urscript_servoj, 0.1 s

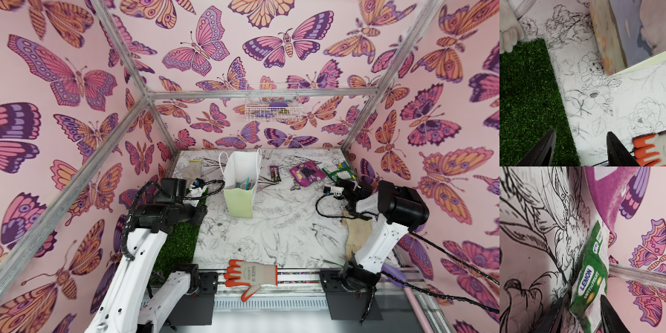R joints -22 122 42 56 -21 -100, 456 -432 23, 92 0 -38, 38 0 92, 33. L joints -4 55 59 -67 7 15, 215 267 209, 45 -17 -88, -35 -94 0, 49. Camera -52 71 797, 63 0 -77, -1 -100 -1
servoj([-0.3893, 2.1341, 0.7289, 0.9727, -0.3687, -1.7475]) # right
rq_move(164) # right
servoj([-0.0758, 0.9625, 1.0383, -1.1777, 0.1187, 0.2620]) # left
rq_move(121) # left

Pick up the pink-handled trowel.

servoj([-0.4327, 1.9698, 0.5969, 0.8497, -0.4027, -1.7555]) # right
rq_move(162) # right
rq_move(120) # left
